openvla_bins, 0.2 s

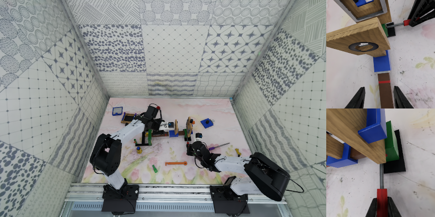R 176 254 900, -30 -14 94, 92 23 33, 13. L 14 140 879, 61 32 73, -4 93 -37, 42. Camera 906, 0 -62 -78

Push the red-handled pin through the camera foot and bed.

129 127 128 129 128 128 0 128 128 128 128 128 128 122
